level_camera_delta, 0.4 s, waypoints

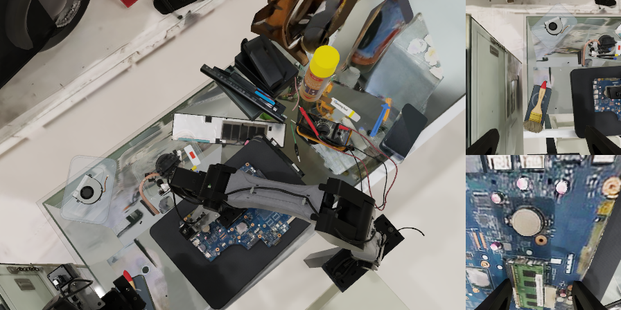R -25 1075 159, 2 100 -2, -68 2 74, 61. L -237 834 -45, -28 89 36, 79 0 62, 91. Camera 1133, 0 97 26, 100 0 0

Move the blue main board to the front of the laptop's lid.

R511505495499501497491 L500500500500500500501
